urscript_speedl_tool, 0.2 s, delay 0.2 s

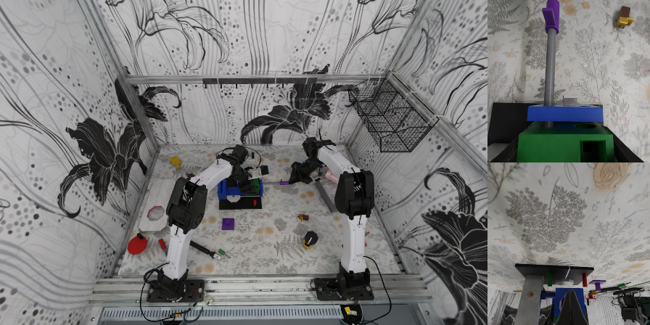R 219 803 551, -50 86 -8, 15 -1 -99, 0. L 49 798 525, 59 81 2, 4 0 -100, 66. Camera 895, 0 77 64, 100 1 0

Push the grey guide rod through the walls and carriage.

speedl(in_tool([-0.031, -0.010, 0.022, 0.00, -0.01, -0.02]), a=5) # right
rq_move(255) # right
speedl(in_tool([0.000, 0.000, 0.000, 0.00, 0.00, 0.00]), a=5) # left
rq_move(188) # left
